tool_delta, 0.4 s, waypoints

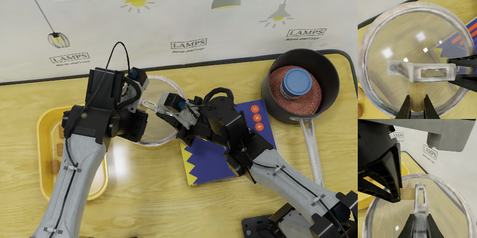R -37 894 240, -84 38 39, 42 -1 91, 18. L -96 897 221, 29 93 25, 91 -18 -38, 17. Camera 1056, 0 97 24, 100 0 0

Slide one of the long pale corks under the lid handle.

R502494501504501500482 L510499499501501501483
